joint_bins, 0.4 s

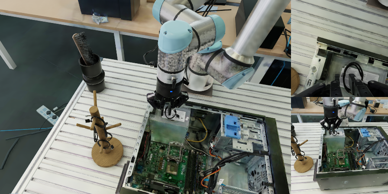R joints 50 -109 131 -112 -90 -58, 337 -108 176, 0 0 -100, -31 95 0, 21. Camera 752 -74 742, -62 -16 -77, -25 97 0

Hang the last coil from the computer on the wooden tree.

128 128 128 128 128 128 56
